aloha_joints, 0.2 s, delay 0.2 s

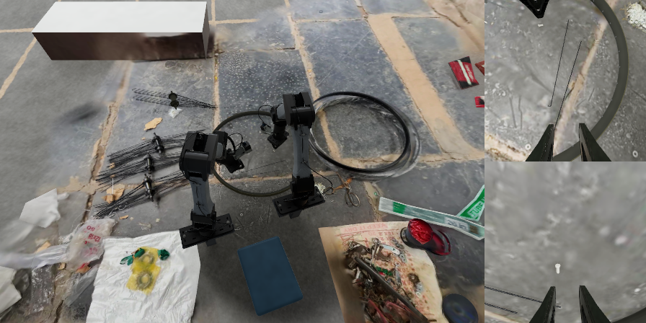R joints -10 132 73 -31 1 -37, 368 -267 43, 0 -2 -100, 45 -89 2, 27. L joints -27 104 43 -8 31 45, 260 -26 136, 5 -60 -80, -98 -19 8, 28. Camera -344 167 1143, 52 -17 -84, -32 -95 0
[-0.464, 1.808, 0.745, -0.131, 0.534, 0.788, 0.31, -0.169, 2.304, 1.269, -0.534, 0.022, -0.638, 0.29]

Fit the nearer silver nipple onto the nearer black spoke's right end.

[-0.552, 2.079, 0.900, -0.030, 0.632, 0.944, 0.24, -0.158, 2.313, 1.272, -0.527, 0.004, -0.632, 0.28]
